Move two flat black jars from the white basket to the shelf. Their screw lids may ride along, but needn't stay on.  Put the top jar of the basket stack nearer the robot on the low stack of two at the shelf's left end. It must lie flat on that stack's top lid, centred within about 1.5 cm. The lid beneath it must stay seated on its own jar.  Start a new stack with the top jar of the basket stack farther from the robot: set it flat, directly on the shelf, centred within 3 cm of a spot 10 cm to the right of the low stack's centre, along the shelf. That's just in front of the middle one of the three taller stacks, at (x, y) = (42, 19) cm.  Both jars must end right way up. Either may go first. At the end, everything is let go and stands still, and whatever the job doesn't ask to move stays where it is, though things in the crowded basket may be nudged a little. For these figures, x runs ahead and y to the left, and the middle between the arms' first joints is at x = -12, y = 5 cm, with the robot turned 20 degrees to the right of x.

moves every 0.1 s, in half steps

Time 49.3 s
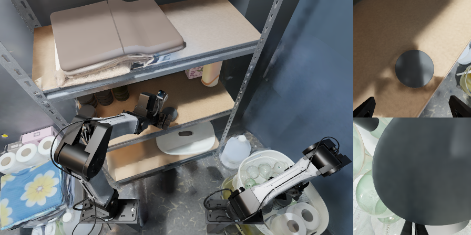C557 R623778315489599503488502401005 L487701381534572561587501451095

R471504488498494508500
R472486494498496508500
R476452495496496502500
R488420497496496494500
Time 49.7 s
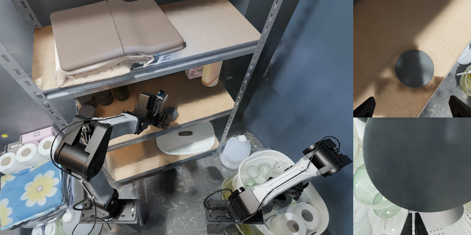C557 R621775314489599503489501401005 L487701381534572561587501451095

R502394492495498480500
R507390488494498470500
R503416484492496463540
R507444486492496459540
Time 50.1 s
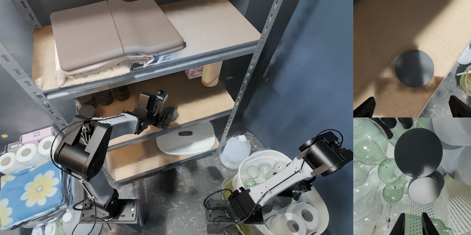C557 R622756312505600501491502400033 L487701381534572561587501451095

R513472491493496455540
R518484493493496451540
R528486498495496446540
R536482500498496442523
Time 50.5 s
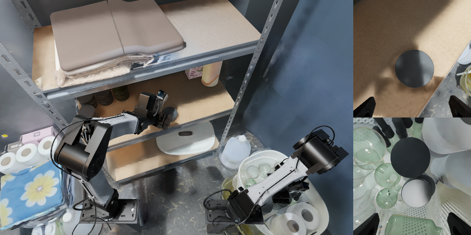C557 R621754309524597497495498400090 L487701381534572561587501451095

R544478505502496438508
R548476507502496438500
R544490507501496442500
R534504504501498450500
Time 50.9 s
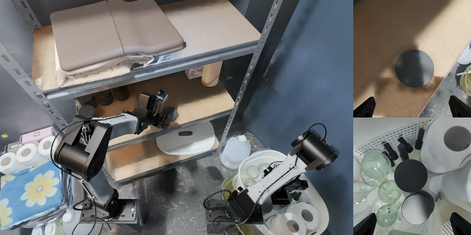C557 R624752309546589498496499400094 L487701381534572561587501451095

R524510501501498458500
R524504503502498464500
R526500508502498466500
R520502505502498468500
